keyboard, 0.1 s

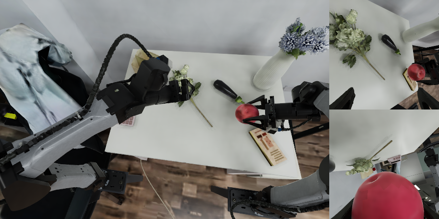R 273 579 224, -85 50 17, -35 -28 -90, 78. L 22 483 276, 61 66 45, 78 -59 -20, 92. Camera 716, -7 92 39, 100 7 0

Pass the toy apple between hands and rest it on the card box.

R> d20 f1 s13 i2 e5 l3 x5
